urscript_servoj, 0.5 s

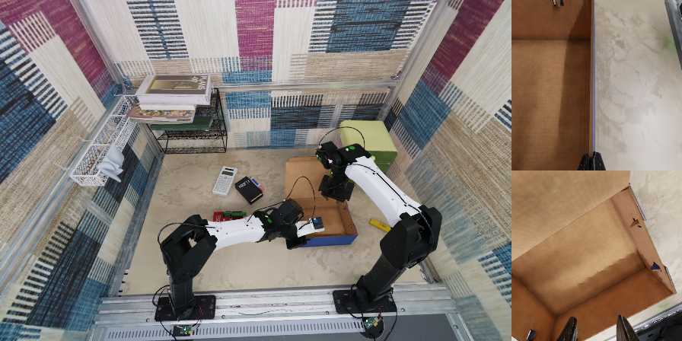R joints 19 98 96 -87 8 49, 301 -232 190, 4 -13 -99, -50 -86 9, 32. L joints -59 106 68 -11 20 23, 196 -132 95, 1 -71 -71, -100 -2 1, 2. Camera -109 46 883, 63 0 -78, -3 -100 -3
servoj([0.3310, 1.7056, 1.6692, -1.5164, 0.1388, 0.8526]) # right
rq_move(168) # right
servoj([-1.0250, 1.8557, 1.1922, -0.1895, 0.3526, 0.3995]) # left
rq_move(248) # left

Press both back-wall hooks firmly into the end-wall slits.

servoj([0.4109, 1.7159, 1.7383, -1.5033, -0.0219, 0.2419]) # right
rq_move(167) # right
rq_move(255) # left
